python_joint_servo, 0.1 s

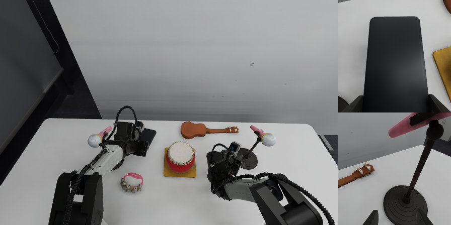R joints 25 95 29 37 65 20, 358 -252 119, 71 -67 -21, -66 -74 13, 44. L joints -3 93 57 -20 11 9, 400 197 100, 54 -22 -81, -29 -95 7, 75. Camera -50 38 840, 67 2 -74, 3 -100 0
right.servo_j([0.432, 1.662, 0.505, 0.644, 1.140, 0.343])
right.gripper.move(0.044)
left.servo_j([-0.045, 1.623, 0.998, -0.348, 0.200, 0.161])
left.gripper.move(0.075)

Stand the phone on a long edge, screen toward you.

right.servo_j([0.465, 1.611, 0.443, 0.774, 1.017, 0.164])
right.gripper.move(0.045)
left.servo_j([-0.046, 1.522, 1.065, -0.550, 0.340, 0.296])
left.gripper.move(0.034)
